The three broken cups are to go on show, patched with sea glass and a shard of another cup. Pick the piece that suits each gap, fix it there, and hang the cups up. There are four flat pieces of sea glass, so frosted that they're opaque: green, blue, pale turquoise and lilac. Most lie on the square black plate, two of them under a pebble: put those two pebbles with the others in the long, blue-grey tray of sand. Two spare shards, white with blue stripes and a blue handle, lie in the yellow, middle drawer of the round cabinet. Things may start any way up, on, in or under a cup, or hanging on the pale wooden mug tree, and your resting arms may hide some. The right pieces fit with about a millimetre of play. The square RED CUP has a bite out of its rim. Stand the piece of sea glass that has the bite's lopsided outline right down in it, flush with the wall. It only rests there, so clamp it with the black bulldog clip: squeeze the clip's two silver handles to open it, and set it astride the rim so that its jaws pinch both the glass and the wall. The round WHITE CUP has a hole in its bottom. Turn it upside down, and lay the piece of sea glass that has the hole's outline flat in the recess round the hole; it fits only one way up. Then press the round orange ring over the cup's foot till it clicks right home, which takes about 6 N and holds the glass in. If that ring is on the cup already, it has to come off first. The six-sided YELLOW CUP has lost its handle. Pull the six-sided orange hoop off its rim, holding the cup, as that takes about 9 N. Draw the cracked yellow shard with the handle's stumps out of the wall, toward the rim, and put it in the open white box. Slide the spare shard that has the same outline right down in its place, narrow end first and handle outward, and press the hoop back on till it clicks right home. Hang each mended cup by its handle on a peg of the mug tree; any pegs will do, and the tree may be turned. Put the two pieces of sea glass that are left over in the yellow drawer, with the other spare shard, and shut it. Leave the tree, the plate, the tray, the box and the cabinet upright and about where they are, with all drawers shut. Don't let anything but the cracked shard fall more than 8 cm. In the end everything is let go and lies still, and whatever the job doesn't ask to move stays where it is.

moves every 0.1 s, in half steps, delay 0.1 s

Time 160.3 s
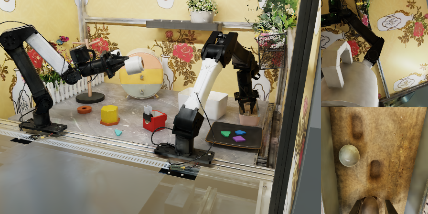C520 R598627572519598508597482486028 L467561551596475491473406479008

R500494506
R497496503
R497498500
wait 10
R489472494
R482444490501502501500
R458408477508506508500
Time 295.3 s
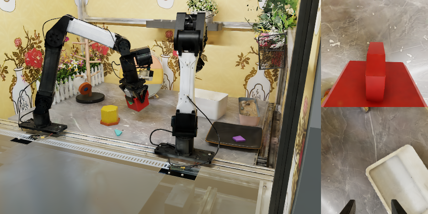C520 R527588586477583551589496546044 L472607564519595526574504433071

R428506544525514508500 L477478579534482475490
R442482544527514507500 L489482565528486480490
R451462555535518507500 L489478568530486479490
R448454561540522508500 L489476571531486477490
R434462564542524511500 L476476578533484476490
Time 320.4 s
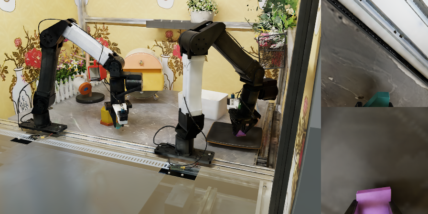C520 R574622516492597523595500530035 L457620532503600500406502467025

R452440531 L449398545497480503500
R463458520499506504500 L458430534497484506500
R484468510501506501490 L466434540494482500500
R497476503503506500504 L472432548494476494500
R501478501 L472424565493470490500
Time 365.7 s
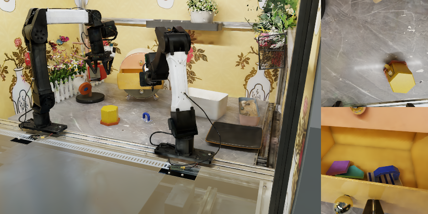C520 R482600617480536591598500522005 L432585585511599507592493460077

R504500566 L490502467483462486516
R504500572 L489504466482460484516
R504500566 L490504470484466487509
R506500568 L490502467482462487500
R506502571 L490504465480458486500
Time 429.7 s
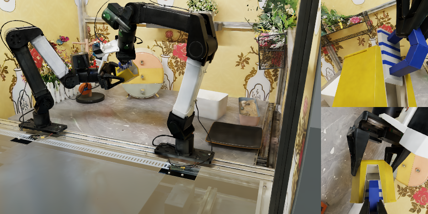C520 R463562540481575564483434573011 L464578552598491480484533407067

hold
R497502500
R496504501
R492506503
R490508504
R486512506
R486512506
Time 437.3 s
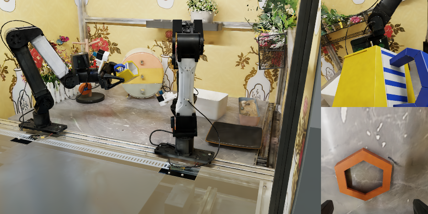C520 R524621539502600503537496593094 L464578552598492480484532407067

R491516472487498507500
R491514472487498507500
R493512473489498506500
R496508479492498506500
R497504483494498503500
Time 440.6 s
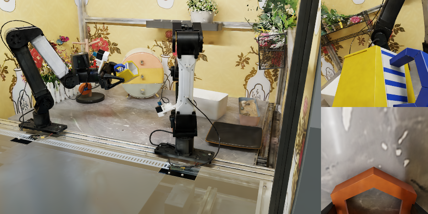C520 R521633537499600497538503593079 L464578552598492480484532407067

R501502504501500499491
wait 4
R496470501501498501490
R489440503504498504490
R489442506506498503490
R492450503504498504490
R493474493
R494484489
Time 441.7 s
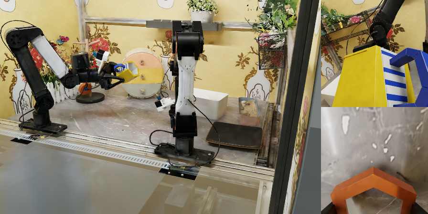C520 R521628538500600500537500593079 L464578552598492480484532407067

R496484493
R496484496
R496486499
R496488501
R497492500
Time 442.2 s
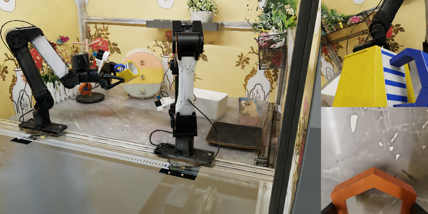C520 R520626537498600499537502593079 L464578552598492480484532407067

R499496501
R477454506510494510490
R455412509518488521490
R434378513527484533490
R421372509527480538490
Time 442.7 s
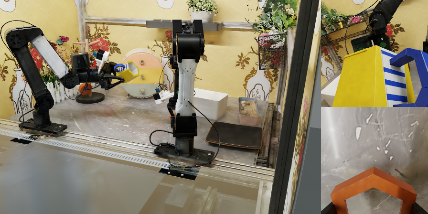C520 R516614540490599510534494594079 L464578552598492480484532407067

R414382499521478541490
R412388494518476541490
R409386497520476542490
R411380501524476544490
R409378506525478545490
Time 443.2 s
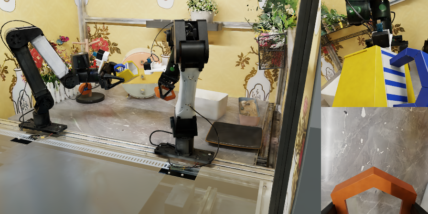C520 R500589542465590524523483596079 L464578552598492480484532407067

R409376509527478544490
R407380511527478544490
R404382514527480544490
R424422517517488534490
R442454521513494524490
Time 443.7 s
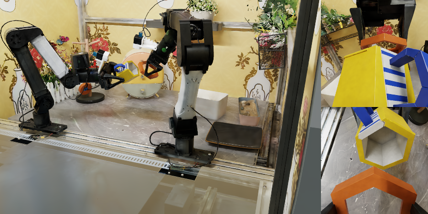C520 R484567542441574531513472595079 L464578552598492480484532407067

R462478524507500516490
R470488527507502513490
R473492527507502510490
R473494527507502510490
R473498527506500508490
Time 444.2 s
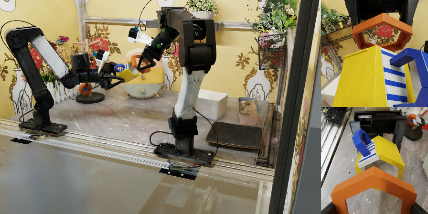C520 R479564543436570532514470594079 L464578552598492480484532407067

R480502525504502507490
R486506523503502506490
R490508521
R489508520
R490508518
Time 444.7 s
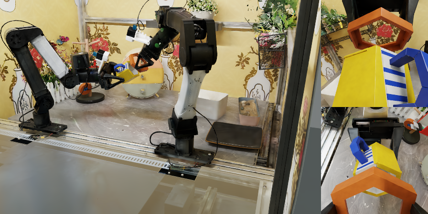C520 R477563544435569533514469594079 L464578552598492480484532407067

R490508518
R492508517
R494502511
R496498507
R499498501
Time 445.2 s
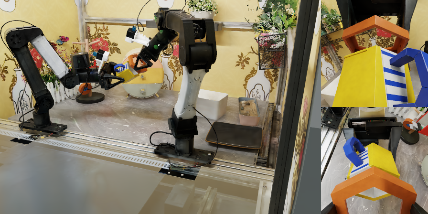C520 R476565546434568533515469594079 L464578552598492480484532407067

hold
hold
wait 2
R493506499499498496490
R484514499497496494490
R487512501497498494490
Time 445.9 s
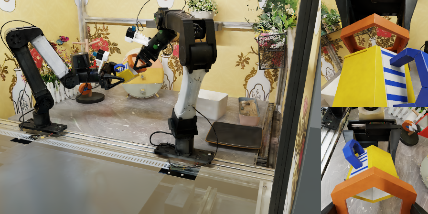C520 R474565545433568532513469594079 L464578552598492480484532407067

R499510507
R501508510501504496490
R497508511501504496490
R493512513501504496490
R493514516501504496490
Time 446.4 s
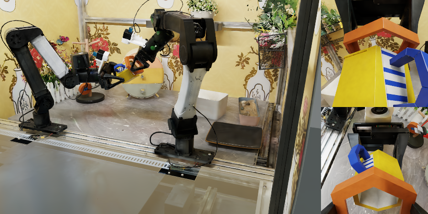C520 R472566545433568530511470595079 L464578552598492480484532407067

R500516517501506496490
R507516516501506496490
R514516514503506497490
R516518513503504497490
R514514508 L500496497
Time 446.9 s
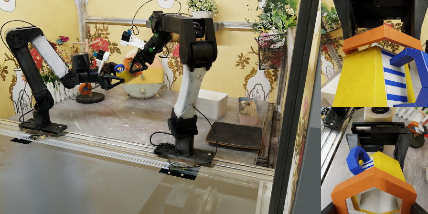C520 R472569547434568531512470595079 L464579552598493481484531406067

R511510506 L500492497
R507510504503498506490 L499492499
R503512506503494514490 L499492499
R500514506504492521490 L499492499
R497512506506490525490 L499492499
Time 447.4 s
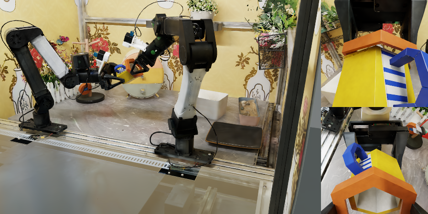C520 R472570548429563531514469594079 L464579553598493482485531406067

R494510503504492518490 L499492496
R493506501501494510490 L499492496
R493504501 L499492496
R493504501 L499494496
R493506501 L500496494
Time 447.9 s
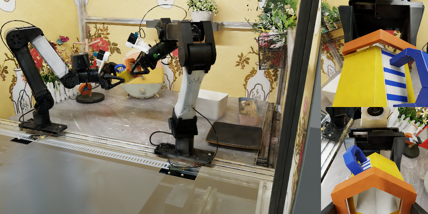C520 R472570548423556531514468594079 L464578553598492483486532406067

R494508500 L500496494
R493508499 L500498494
R494508500 L500498494
R494508500 L500498494
R494508500 L500498494
R494508500 L500498494
R494508500 L500498494
R500504497 L500498494
R507500496 L500498494
R508502497 L500498494
R508502500 L500498494
R506502500 L500498497
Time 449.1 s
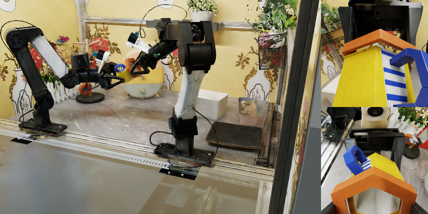C520 R472569548422555530514469594079 L464578553598492482485532406067

R506504503
R501506504
R500508506
R500506506
R501508507
R501508507
R501508507
R501508507
R501508507
R501506507
R501506507
R503506508
R506506511
R507506513
R507504513
R507504513
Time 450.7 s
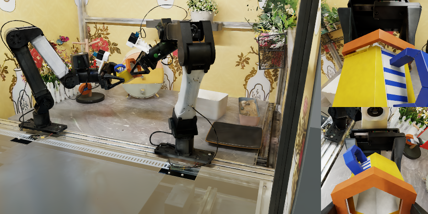C520 R472570548422555529514470594079 L464578553598492482485532406067

R507504513
R506504511
R507504510
R508506511500504494490 L500504503
R508506511501504493490 L500504503
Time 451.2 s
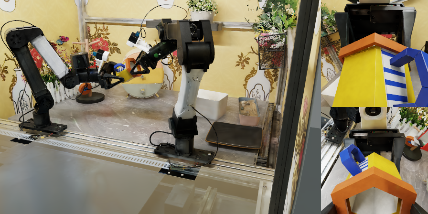C520 R472569548421554528512470594079 L464577552598491481485533407067

R508506511501504493490 L500504503
R508506511501504493490 L500504503
R508506511501504493490 L500504503
R508506508500504494490 L501504501
R508506508501504496490 L501504501
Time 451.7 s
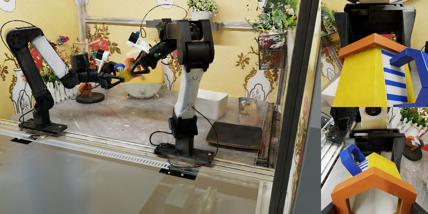C520 R472569549421555527511470595079 L464578552598491481485533407067

R508506508501504496490 L501504501
R508504508501504496490
R508504508501504496490
R507502507501504496490
R506500506
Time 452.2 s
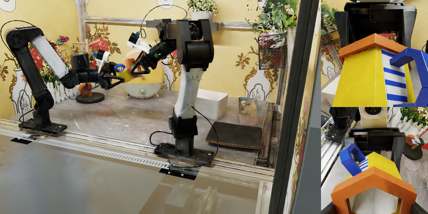C520 R472570549422556527512470595079 L464578553598492482485532406067

R504500504
R503498503
R504500501 L500498497
L500498497
R497500500 L499498496
R493502499 L499498496
R489504497 L499498496
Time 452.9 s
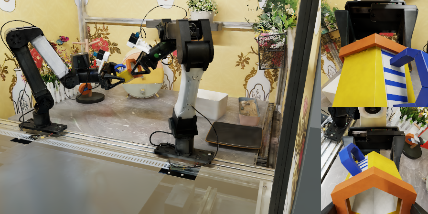C520 R472570550422557528512469594079 L464579553598492482486531406067

R482504496 L499496496
R479508499 L499496496
R475512500 L499496496
R473514501
R472518503
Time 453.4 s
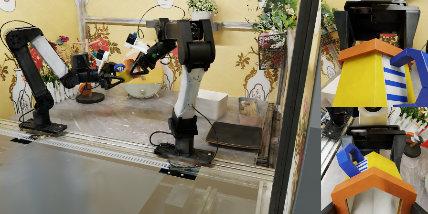C520 R471570550424558530513468594079 L464578553598492482485532406067

R473518504
R473518501497496506490
R473516501497496506490
R473516501497496506490 L503498497
R482510499497496506490 L503498497
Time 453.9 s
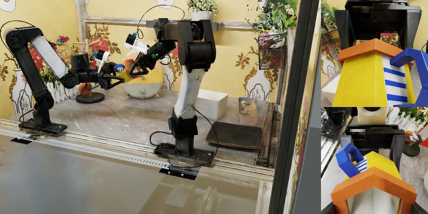C520 R471571550425558531514468594079 L463578553598492482485532406067

R490504496497496506490 L503498497
R497498492499494507490 L503496497
R504494487497494506490 L503498497
R501494487497494506490 L503498497
R501494490499496504490
R500494492
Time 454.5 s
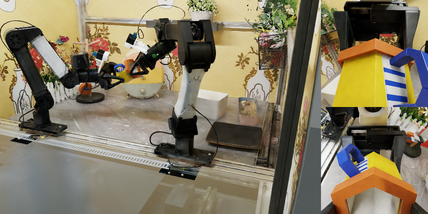C520 R471570549424558530513469594079 L464578552598492481484532406067

R501496493
R500496494
R500496494
R500496494
R500496494
R500496494
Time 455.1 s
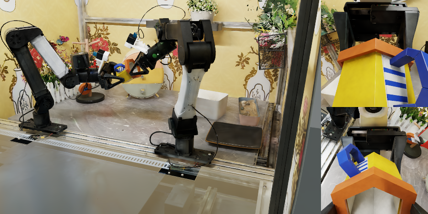C520 R471570549423557529512469594079 L464578552598491481484532407067

R500498494 L500502503
R500498494 L499502504
R501500496 L499504504
L499506504
L499506504
R500502497499500501516 L499506504
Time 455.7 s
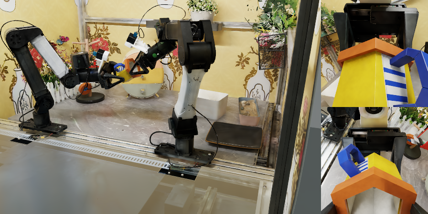C520 R471570549423557529512468594079 L464577552598491480484533407067

R500502497499500501516 L499506504
R499502496499498501512 L499506504
R489498492500494503500 L501512510497496506490
R487498493500494503500 L501514510496494507490
R489498494500494503500 L501514507496496507490
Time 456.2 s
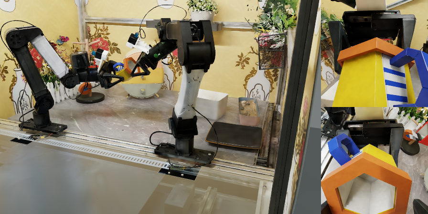C520 R473570549425558531515469594094 L464576551597489478483535408067

R489496494500494503500 L501514507496496507490
R492496494 L503512506496496504490
R516484490500500506500 L501508504
R541470484501502507500 L501506504
R561468490504514516500 L500506503
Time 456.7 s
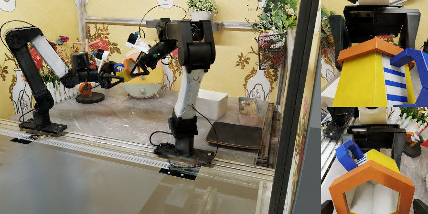C520 R474569548424557531515469594094 L464577552598491480484533407067

R565468494506524523500 L500506503
R554482503506528528500 L489500517492486500490
R544494513504532533500 L477494531483472497490
R538496524506534534500 L468488541476460496490
R538490532509536537500 L463478551473454493490
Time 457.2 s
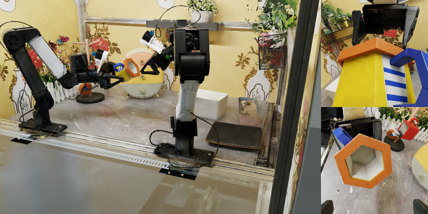C520 R487569548424543549540471587094 L460576555599489494497528404067

R541480535511538537500 L465480558470450493490
R542476537514538537500 L468488561467448496490
R544474538514540537500 L468496561465448499490
R545474537514540537500 L465500561465448499490
R534472531511530525500 L463502562463448497490
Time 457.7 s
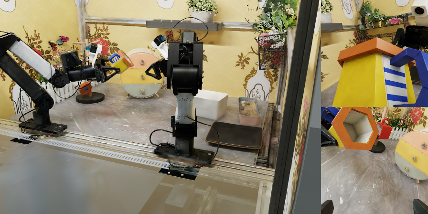C520 R493570551430527566562478575094 L454570564596484523526514404067

R525472525510522516500 L463504562465448499490
R518472521508514508500 L460506559465448499490
R516484516507512504500 L456498558466446497490
R514492514504510501500 L452488554467446493490
R513494513503510500500 L448482552470446490490
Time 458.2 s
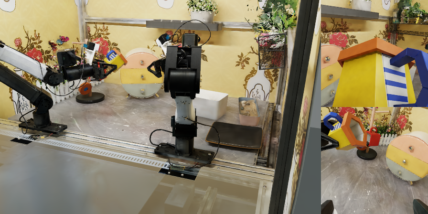C520 R495567553432520571568480571094 L447571573584491554554496416067

R511494511503508500500 L443482548472444489490
R508498508 L441484545470444490490
R504500504 L438484542470446490490
L435482542472444489490
L434486541472444489490
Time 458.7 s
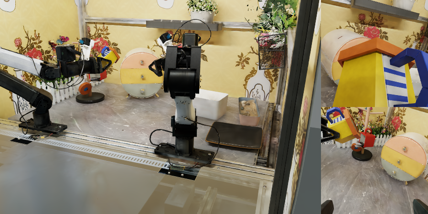C520 R496566555435518574571479568094 L437569581561499579578481440067

L434488538472446489490
L434492535472446492490
L435496534472448492490
L436498533470448493490
L435502531472448494490
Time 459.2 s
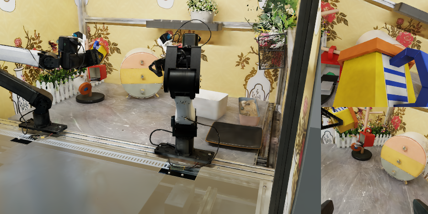C520 R497566555435519574571479568094 L426566587534510594590468471067

L432504531472448494490
L428506530472446494490
L426506528472446494490
L425506527470446496490
L422508524472446497490
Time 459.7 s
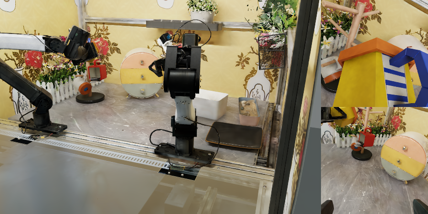C520 R497566555435519574571479568094 L416564594504526596592461507067

L419508521472446497490
L425508516473450499490
L432508511476456499490
L442506504479464499490
L458506497484476501490
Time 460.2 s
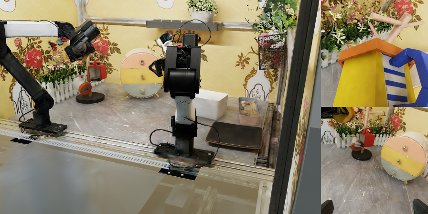C520 R497566555435519574571479568094 L406565600477541588583461540067

L465506496486482503490
L467504499487484504490
L467500501489482503490
L469498503489482503490
L469498500489482503490
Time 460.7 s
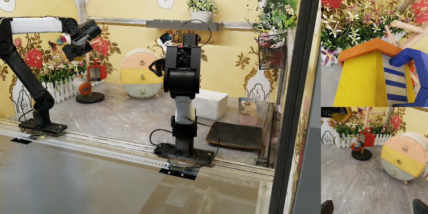C520 R497566555435519574571479568094 L402565601469547583578462551067

L469498500487482504490
L475498497489488506490
L480500494493492507490
L483500492496496507490
L484498493496496507490
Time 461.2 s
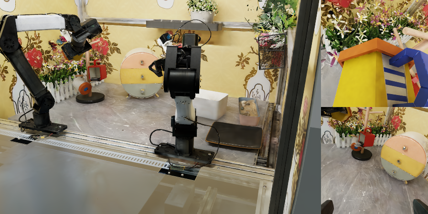C520 R497566555435519574571479568094 L400565602464550579574463557067

L484498493496496507490
L484498493496498507490
L487498496497498506490
L492496497
L496496499
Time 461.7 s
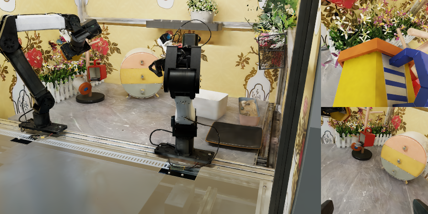C520 R496567555435519574571480568094 L398565601463551577574466558067

L497496500
hold
hold
L484502513501494501490
L469506525501490501490
L462508535501488501490
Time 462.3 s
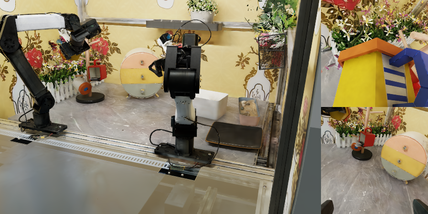C520 R496567555435519574571480568094 L395565603459551576571466561067

L468512538500492500490
L483512528
L497512528499502499490
L507510530499502499490
L507510533499500499490
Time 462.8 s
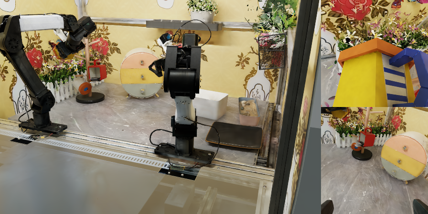C520 R496567555435519574571480568094 L389565608453550573567466566067

L509510531499500499490
L514502528501500496490
L518496524
L520494525504500496490
L520498525504498496490
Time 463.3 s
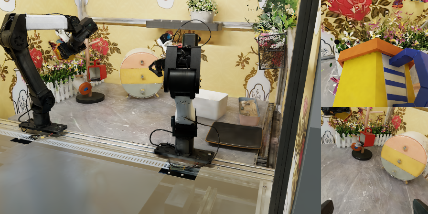C520 R496567555435519574571480568094 L390567613451551571566469569067

L516498521504498496490
L511496514504498496490
L507494510506500494490
L507492507506500494490
L506496506504500496490
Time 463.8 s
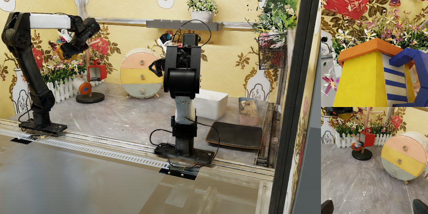C520 R496567555435519574571480568094 L391567614450551570565469569067

L506496506504500496490
L506496506
L504496504
L503498503
hold
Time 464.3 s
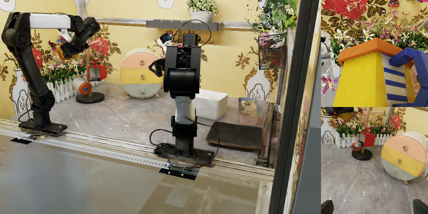C520 R496567555435519574571480568094 L391567615451551571565467569067

hold
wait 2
L506502506
L508504511
L513504518500502500490
L513506521
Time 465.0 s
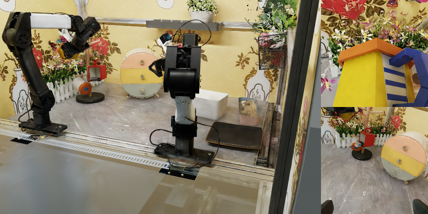C520 R496567555435519574571480568094 L392567616451550571565466568067

L513506521499504499490
L513506521
L516506524
L520506525
L518506524
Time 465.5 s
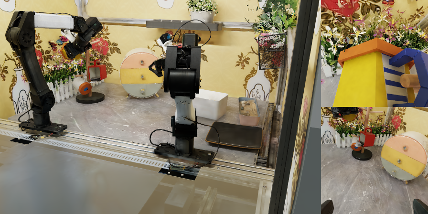C520 R496567555435519574571480568094 L395568620452551572564465568067

L511506517
L510504513
L508504514
L511504517
L513506518
